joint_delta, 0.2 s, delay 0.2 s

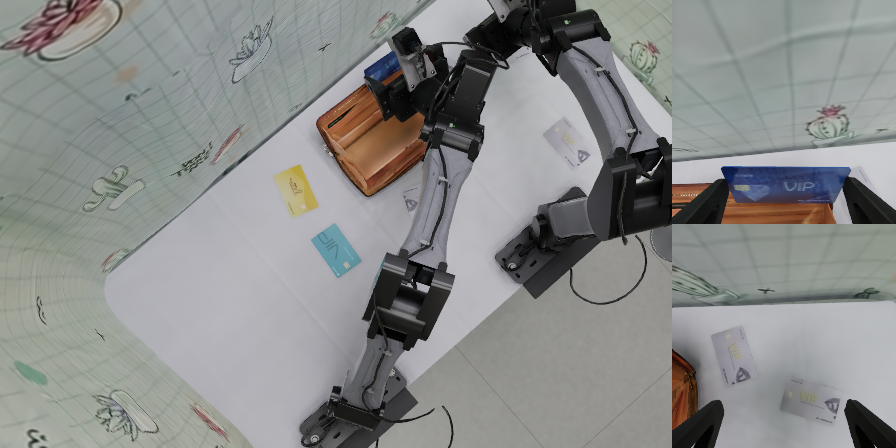R joints -27 87 65 -40 -12 -22, 343 -363 129, 50 -2 -87, -4 -100 0, 92. L joints -59 129 109 -31 -45 -36, 393 -186 139, 84 -1 -55, -7 -99 -9, 85. Camera 173 115 1280, 7 -5 -100, -65 -76 0

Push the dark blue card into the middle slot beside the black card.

R500500500500500500501 L510531519489512511494
